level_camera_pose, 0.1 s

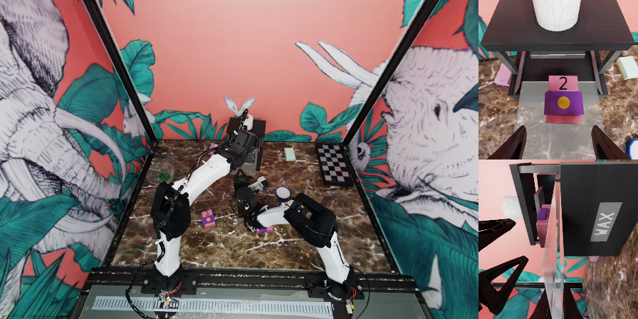R 11 714 524, -8 1 100, 0 100 -1, 8. L 21 651 592, 11 64 76, 99 0 -15, 69. Camera 863, 1 77 64, 100 -1 0
R503678381492501600500600499008 L505663398511564576599500485069

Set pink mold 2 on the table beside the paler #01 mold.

R503678381492501600500600499000 L508669400514564576598498483070
